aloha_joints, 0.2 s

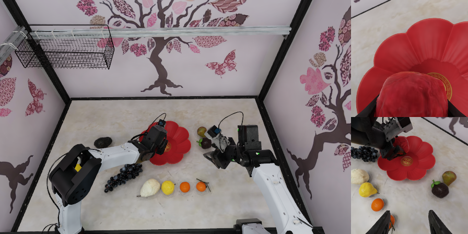R joints 2 62 50 -39 -34 -35, 279 -198 192, 49 58 -65, 77 -64 0, 54. L joints -42 113 71 -5 -24 -9, 416 24 67, 73 -10 -68, -32 -92 -21, 63. Camera -124 -58 889, 64 -1 -77, -2 -100 0
[-0.732, 1.978, 1.234, -0.095, -0.414, -0.152, 0.67, 0.042, 1.083, 0.871, -0.676, -0.592, -0.612, 0.58]

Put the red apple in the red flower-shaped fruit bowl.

[-0.727, 2.041, 1.193, 0.026, -0.409, -0.147, 0.48, 0.042, 1.083, 0.871, -0.676, -0.592, -0.612, 0.59]
